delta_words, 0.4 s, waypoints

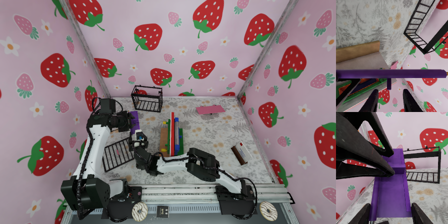R -180 677 387, -31 -3 95, 92 23 31, 54. L -189 623 431, 41 75 52, -16 -51 85, 33. Camera 878, 0 78 62, 100 0 0

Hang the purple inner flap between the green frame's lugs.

R right 0 close 41 L right 5 down 18 away 9 ccw 1 close 1
